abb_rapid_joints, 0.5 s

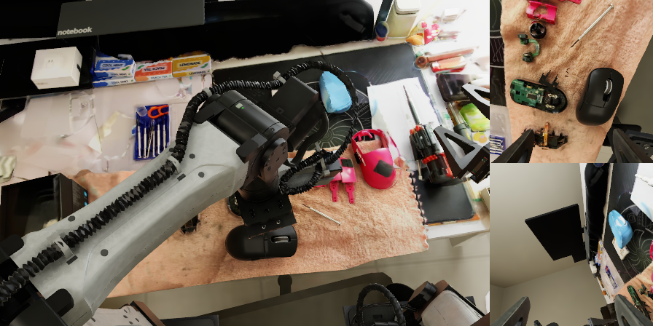R joints -49 68 30 0 -78 67, 279 -277 187, 84 53 -13, -24 15 -96, 80. L joints -46 88 70 -68 0 32, 195 13 118, 4 -5 -100, -98 -21 -3, 77. Camera 5 12 692, 41 4 -91, -7 -100 -7
T_ROB_R: MoveAbsJ [-48.7,68.1,29.6,-0.3,-78.0,66.7], vmax, fine, tool0;
T_ROB_R: g_MoveTo 80.3;
T_ROB_L: MoveAbsJ [-45.6,87.9,69.6,-68.1,0.1,32.4], vmax, fine, tool0;
T_ROB_L: g_MoveTo 77.2;

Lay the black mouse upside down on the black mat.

T_ROB_R: g_MoveTo 80.2;
T_ROB_L: MoveAbsJ [-46.9,81.9,62.0,-66.2,3.1,40.9], vmax, fine, tool0;
T_ROB_L: g_MoveTo 77.8;
